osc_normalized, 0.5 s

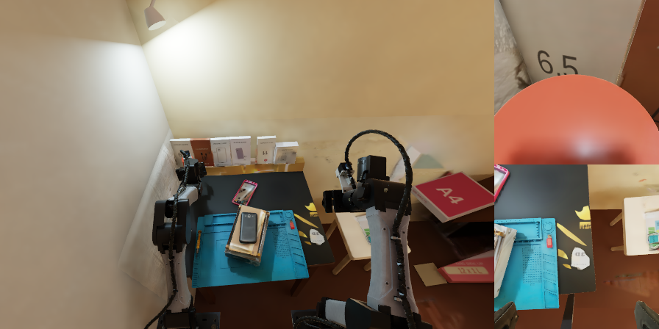R 282 -276 322, 48 1 -88, 1 -100 0, 93. L 627 301 143, 88 33 -35, 35 -94 -1, 92. Camera -83 23 899, 69 -1 -73, -2 -100 -1

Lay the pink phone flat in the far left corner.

[0.000, 0.000, 0.000, 0.000, 0.000, 0.000, -1.00, -0.001, 0.004, -0.004, 0.000, 0.000, 0.000, -0.99]
